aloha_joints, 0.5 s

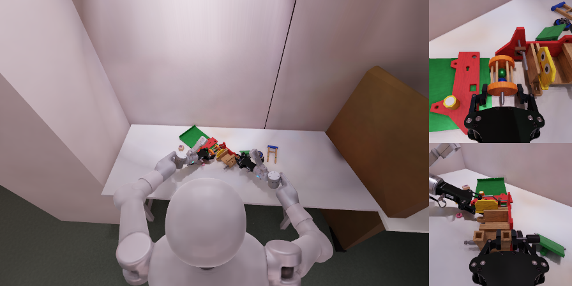R joints 35 40 -46 -76 47 4 23, 604 -132 78, 70 68 -22, 70 -72 -1, 18. L joints -70 24 94 -51 -74 9 -16, 670 41 32, 60 -62 -51, -72 -69 0, 53. Camera -122 -31 1109, 63 4 -78, 4 -100 -1
[-1.229, 0.413, 1.644, -0.895, -1.293, 0.163, -0.287, 0.77, 0.603, 0.704, -0.797, -1.329, 0.813, 0.069, 0.395, 0.26]

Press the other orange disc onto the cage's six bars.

[-1.231, 0.351, 1.643, -0.812, -1.292, 0.163, -0.312, 0.60, 0.605, 0.702, -0.798, -1.328, 0.813, 0.069, 0.398, 0.05]
